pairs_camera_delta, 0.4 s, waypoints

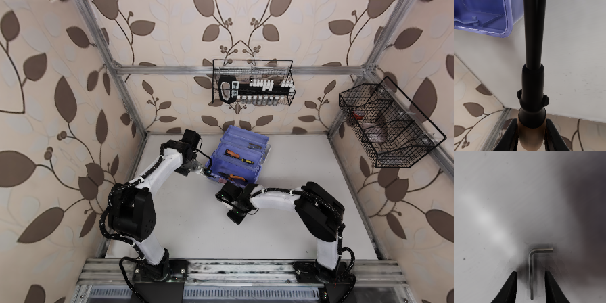R 39 285 887, -15 53 83, 59 -63 50, 29. L -187 65 885, -19 26 95, -37 87 -32, 26. Camera 885, -1 -64 -77

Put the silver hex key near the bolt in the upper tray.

R: position x=+3 y=+14 z=+11 rotation rx=-1.4 ry=+0.8 rz=-0.7 grip=-5 | L: position x=+50 y=-35 z=+27 rotation rx=+5.5 ry=+1.7 rz=-1.8 grip=-6
